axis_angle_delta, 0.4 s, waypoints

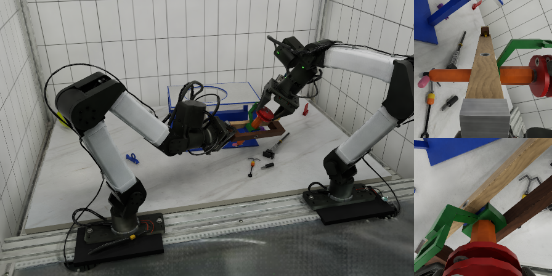R 200 -141 201, 29 48 -83, -25 -80 -55, 54. L 175 -25 157, 48 -84 -26, -32 -44 84, 24. Camera -759 259 685, 85 -19 -49, -22 -98 0

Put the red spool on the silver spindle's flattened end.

right position: 0.2 -0.2 0.2; rotation: -0.31 -0.94 -0.11 1.5; gripper: 6.9
left position: 0.0 0.0 0.0; gripper: 0.0
